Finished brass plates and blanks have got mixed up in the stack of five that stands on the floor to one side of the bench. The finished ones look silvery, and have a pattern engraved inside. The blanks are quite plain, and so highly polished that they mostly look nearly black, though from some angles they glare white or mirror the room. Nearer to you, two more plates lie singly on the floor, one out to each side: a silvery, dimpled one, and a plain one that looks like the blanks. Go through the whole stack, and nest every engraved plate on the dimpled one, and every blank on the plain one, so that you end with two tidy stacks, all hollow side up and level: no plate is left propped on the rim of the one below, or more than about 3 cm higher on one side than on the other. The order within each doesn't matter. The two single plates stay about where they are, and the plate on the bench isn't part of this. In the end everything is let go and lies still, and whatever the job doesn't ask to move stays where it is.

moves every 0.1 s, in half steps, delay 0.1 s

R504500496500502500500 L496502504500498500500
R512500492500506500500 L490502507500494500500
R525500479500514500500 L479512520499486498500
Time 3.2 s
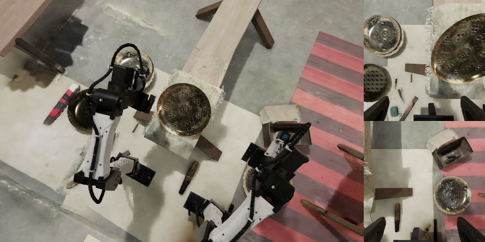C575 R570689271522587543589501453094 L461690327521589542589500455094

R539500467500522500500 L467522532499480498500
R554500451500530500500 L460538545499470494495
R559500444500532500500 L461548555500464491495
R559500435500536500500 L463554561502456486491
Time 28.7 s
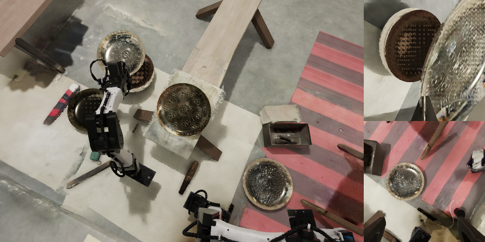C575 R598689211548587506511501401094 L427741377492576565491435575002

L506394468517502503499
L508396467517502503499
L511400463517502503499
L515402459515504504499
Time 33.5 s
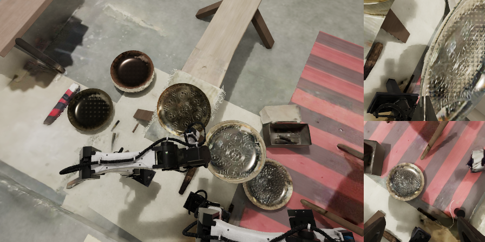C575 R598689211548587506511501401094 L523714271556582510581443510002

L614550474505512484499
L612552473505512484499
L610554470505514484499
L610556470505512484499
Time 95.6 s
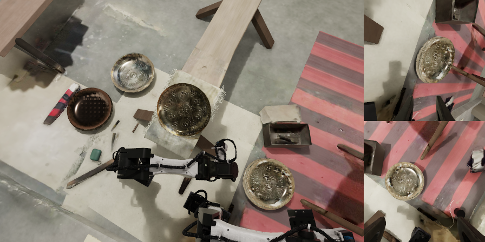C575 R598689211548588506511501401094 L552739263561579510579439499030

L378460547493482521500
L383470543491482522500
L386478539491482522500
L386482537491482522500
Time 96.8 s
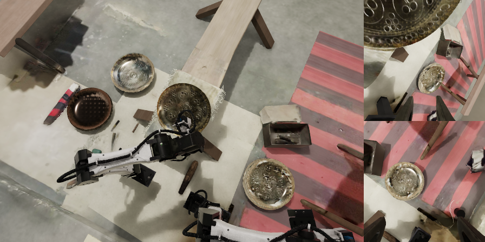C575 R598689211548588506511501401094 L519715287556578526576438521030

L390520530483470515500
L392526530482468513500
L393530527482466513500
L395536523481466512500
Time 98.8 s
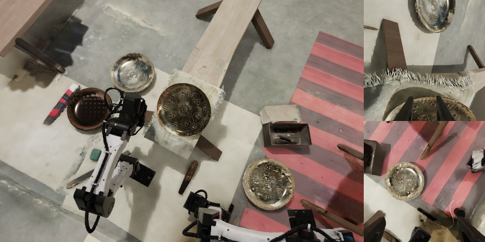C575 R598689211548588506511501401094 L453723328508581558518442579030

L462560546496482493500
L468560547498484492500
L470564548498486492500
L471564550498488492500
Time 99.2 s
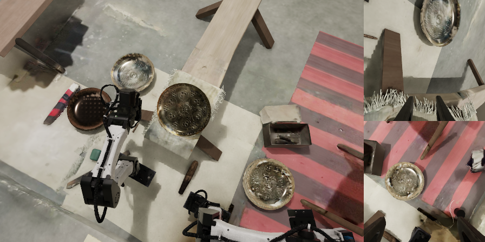C575 R598689211548588506511501401094 L446732337501582557508443582030

L471566550499488494500
L473568549499490494500
L475568548499492494500
L475568548501492493500
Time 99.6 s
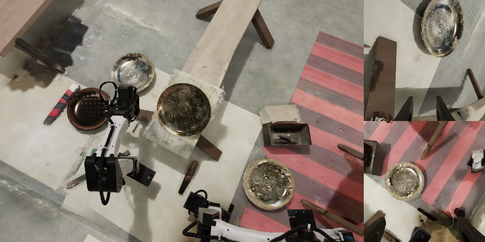C575 R598689211548588506511501401094 L440742345497583556502444583030

L475570548501492493500
L477572547501494493500
L477572547499494494500
L479572547499494494500
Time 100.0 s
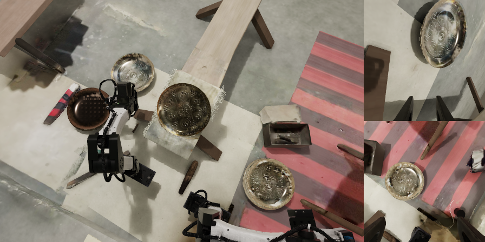C575 R598689211548588506511501401094 L436751353495582557498443582030

L480568550501494493500
L479564555503496492500
L479554562505496493500
L487532549505498493500
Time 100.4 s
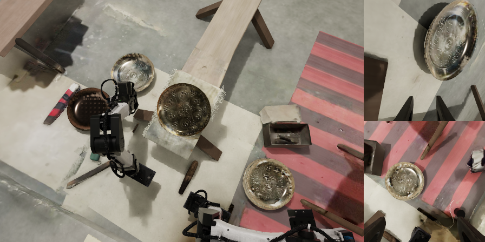C575 R598689211548588506511501401094 L432765359493584554495446584030

L492528542505498493500
L494530537504500494500
L492538533499498494500
L492536524496498493500
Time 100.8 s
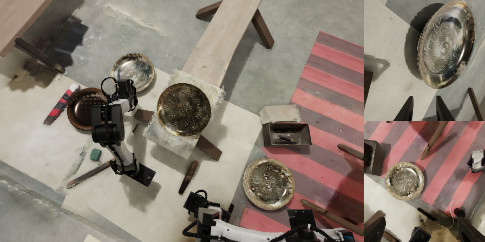C575 R598689211548588506511501401094 L430771367492582557493442582030

L494530519496500493500
L495524516499500494500
L497526513497500495500
L500528509496500493500
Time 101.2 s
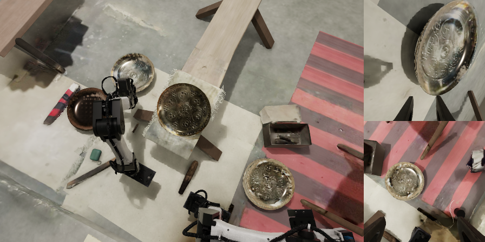C575 R598689211548588506511501401094 L428774370492581558493442581030

L500526509496500493500
L498526510496500493500
L499524507495500494500
L500522504495500494500
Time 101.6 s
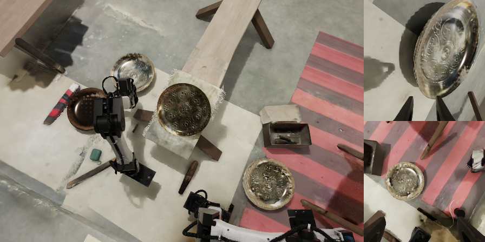C575 R598689211548588506511501401094 L428777372492581558493441581030

L500518500495500494500
L501516497495500494500
L500516496495500494500
L500516496494500492500
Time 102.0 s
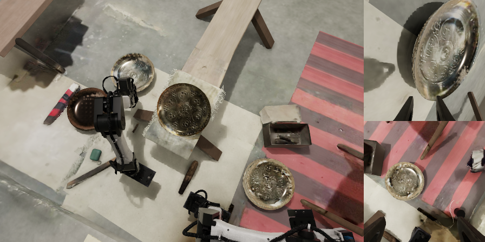C575 R598689211548588506511501401094 L428777373492581558493441580030

L501516493494500492500
L501516493492500493500
L501516493492500493500
L501516493492500493500
L501518493492500493500
L503518492492500493500
L502518490492500493500
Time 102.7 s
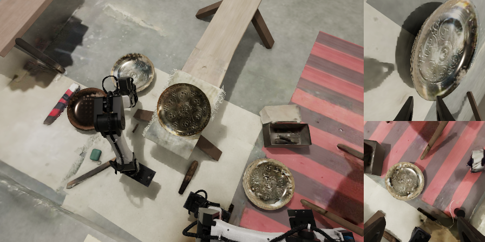C575 R598689211548588506511501401094 L428777374492580559493441580030

L504516489493500495500
L503516487493500495500
L503516487493500495500
L503516487493500495500
L503516487493500495500
L503516487493500495500
L501516488493500495500
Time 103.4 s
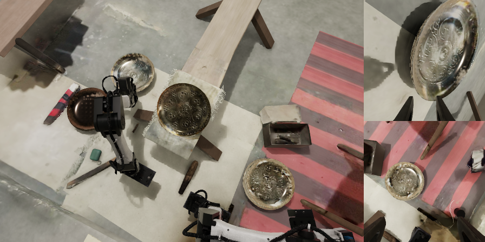C575 R598689211548588506511501401094 L428777374493580559492441580030

L502514490494500496500
L502510490494500496500
L503508492495500498500
L503508492
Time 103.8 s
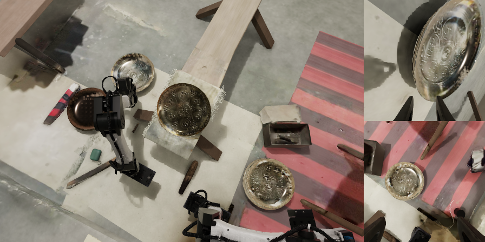C575 R598689211548588506511501401094 L428778373494581558492441581030

L501506493
L501506493
L501514493495498498500
L501520493495498498500
L498534501492498497500
L498540510494498496500
L496538520
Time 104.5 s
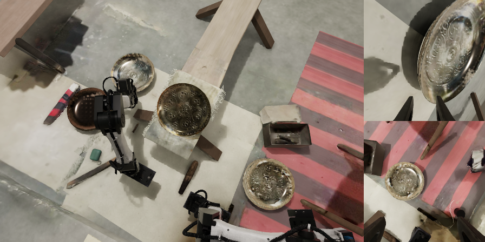C575 R598689211548588506511501401094 L428781372494582556492443582030

L496534524
L497524526
L497518530
L497512526
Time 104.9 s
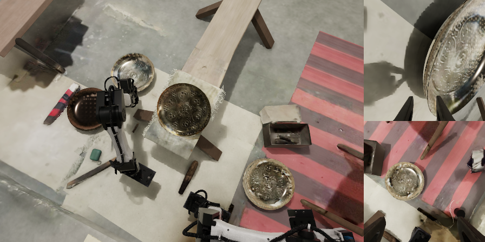C575 R598689211548588506511501401094 L428789375495585553491447584030

L496510524
L498508519504498500488
L499506516504498500488
L498504514504498500483
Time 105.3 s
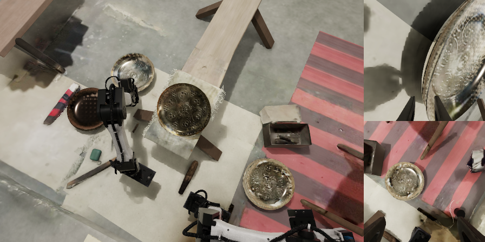C575 R598689211548588506511501401094 L427791376495584553491447584026

L497502513504498500490
L499504512504498498495
L500510509
L499510507
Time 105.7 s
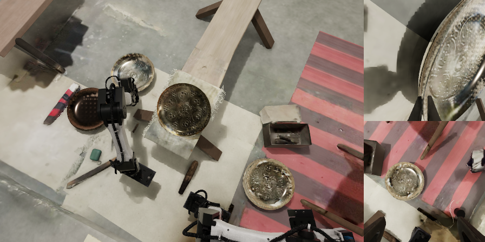C575 R598689211548588506511501401094 L427792378495584555491445583008

L499508503
L500506500500498500493
L500504500500498500493
L501506497
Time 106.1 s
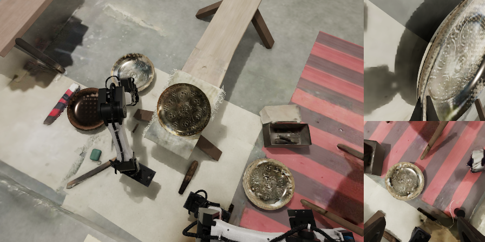C575 R598689211548588506511501401094 L427792379495583555490444583005

L505506497499506503500
L511506499499508503500
L511506499497508504500
L508478516509508504499
L506450535521508505499
L504430549528508506499
L504408563535508507499
L504410561533508508499
L504410561533508508499
L504410561533508508499
L504410561533508508499
L504412561533508508499
L503412559533506508499
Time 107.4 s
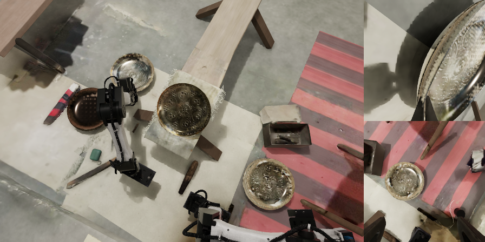C575 R598689211548588506511501401094 L425792379494583555486444582002

L503416559532506506499
L504418556531504504499
L504418556533504504499
L504420556533504504499
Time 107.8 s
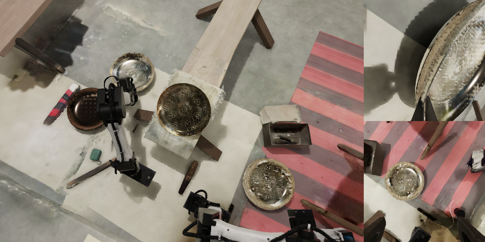C575 R598689211548588506511501401094 L425791379493583556489444582002

L505410555533504504499
L505402555532502502499
L505380551532502502499
L504362545532500502499
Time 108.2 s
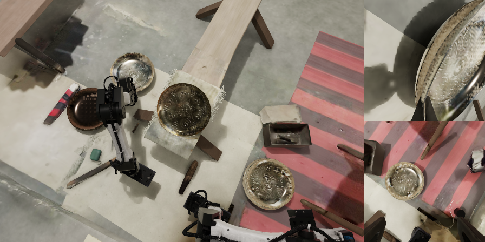C575 R598689211548588506511501401094 L425790379493583556490444582002

L503344537534500501499
L501362542534498501499
L500364536532498502499
L501366524530498501499
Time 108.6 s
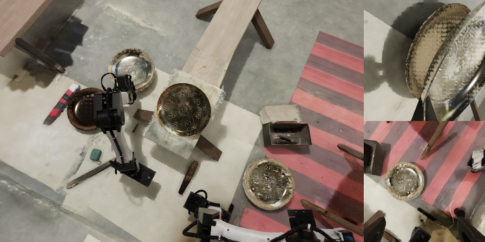C575 R598689211548588506511501401094 L426778378493581558492442581002

L501360506527498500499
L503352501527498500499
L504348503531498500499
L504350503531496500499
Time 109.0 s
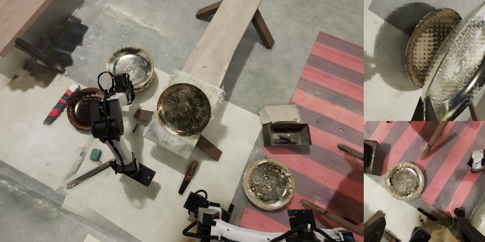C575 R598689211548588506511501401094 L426767373493581558492442581002

L504354498531496500499
L505360493529498499499
L508362489529498499499
L512360483529498499499
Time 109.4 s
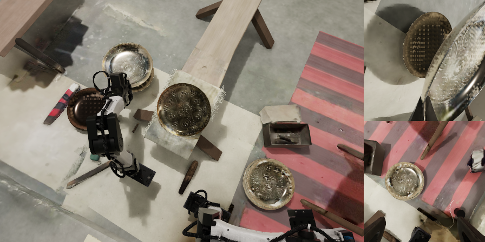C575 R598689211548588506511501401094 L427753367493579560492439579002

L513358480529498499499
L518350473529500499499
L520344468529500499499
L524336459530502498499
